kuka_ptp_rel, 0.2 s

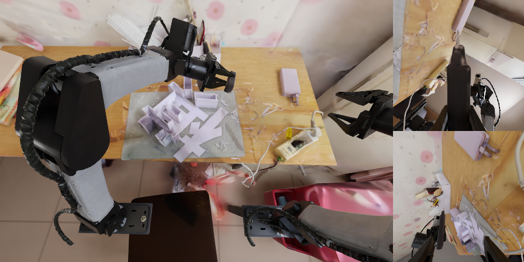R joints -50 87 64 -53 -57 24, 300 -383 923, 73 45 -52, -51 -16 -85, 62. L joints -25 119 89 -12 57 -77, 407 -95 903, 1 -93 -37, 41 -33 85, 25. Camera 56 -1 1291, 40 1 -92, 2 -100 -1

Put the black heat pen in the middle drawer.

R: PTP_REL {A1 3.91, A2 -1.75, A3 -1.33, A4 4.31, A5 -1.78, A6 9.26}
R: GRIP(61.9)
L: PTP_REL {A1 -2.33, A2 4.11, A3 4.48, A4 4.06, A5 -0.21, A6 -5.93}
L: GRIP(0.0)
